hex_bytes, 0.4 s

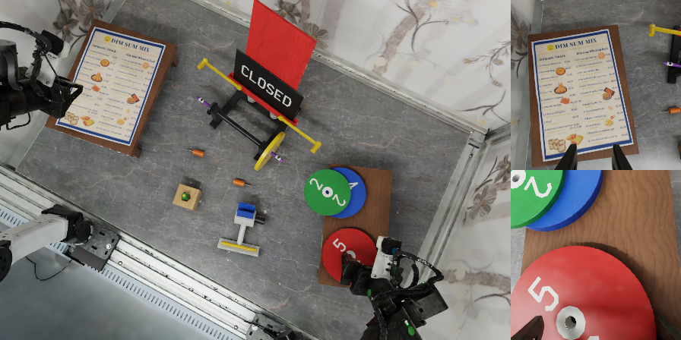R 252 912 -54, -9 80 59, 97 20 -12, 88. L -390 730 310, 25 82 51, 90 0 -44, 29. Camera 1022, -1 98 18, 100 1 0

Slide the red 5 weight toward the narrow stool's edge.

7CC65184D8097EF7D7110800800800800800800AE6
